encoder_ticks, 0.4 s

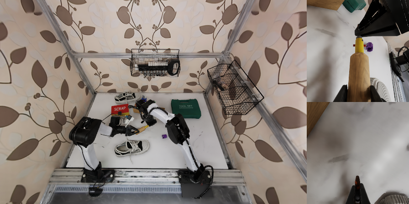R joints 41 131 113 -72 6 100, 347 -23 69, 7 -7 -100, -86 -52 -2, 6. L joints -13 111 37 25 66 -3, 294 79 55, 6 -95 -30, -64 -27 72, 30. Camera -123 -57 912, 63 1 -77, 1 -100 -1
2513,3544,3336,1231,2114,3187,6,1897,3310,2473,2333,2796,2016,30

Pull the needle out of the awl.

2466,3530,3321,1230,2122,3142,0,1898,3310,2473,2333,2793,2016,0
